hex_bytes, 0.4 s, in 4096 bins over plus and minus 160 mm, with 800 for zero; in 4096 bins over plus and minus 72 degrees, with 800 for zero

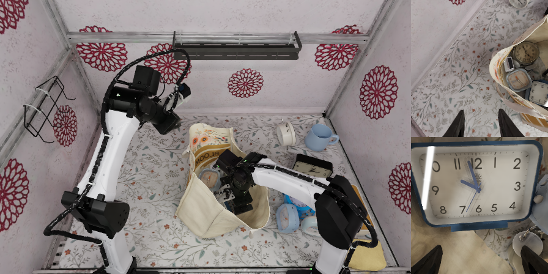R 101 811 378, -12 99 3, -33 -7 94, 93. L -100 557 529, 35 80 49, 64 18 -75, 41. Camera 891, 0 77 64, 100 0 0

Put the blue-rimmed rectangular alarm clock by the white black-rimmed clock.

8067FF7FD7FF8087F40018008008008008008008F2
